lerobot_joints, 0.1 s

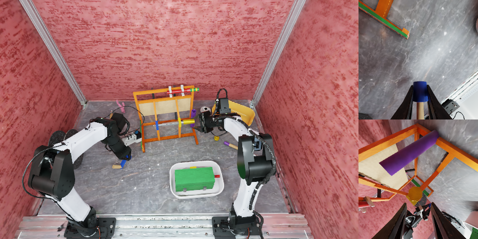R joints 5 108 77 -22 -45 81, 446 -143 148, 37 74 -57, -70 -19 -69, 45. L joints -16 98 72 -63 12 31, 284 187 91, -5 -20 -98, -72 -67 18, 24. Camera -131 -60 883, 63 -1 -77, -1 -100 0
{"right_j1.pos": 5.2, "right_j2.pos": 107.6, "right_j3.pos": 76.9, "right_j4.pos": -21.6, "right_j5.pos": -44.9, "right_j6.pos": 80.5, "right_grip.pos": 49, "left_j1.pos": -16.4, "left_j2.pos": 97.6, "left_j3.pos": 71.8, "left_j4.pos": -63.3, "left_j5.pos": 12.2, "left_j6.pos": 30.7, "left_grip.pos": 26}

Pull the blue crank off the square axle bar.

{"right_j1.pos": 1.7, "right_j2.pos": 102.7, "right_j3.pos": 78.7, "right_j4.pos": -24.8, "right_j5.pos": -31.6, "right_j6.pos": 72.7, "right_grip.pos": 50, "left_j1.pos": -18.8, "left_j2.pos": 96.7, "left_j3.pos": 64.5, "left_j4.pos": -67.7, "left_j5.pos": -2.7, "left_j6.pos": 20.1, "left_grip.pos": 12}
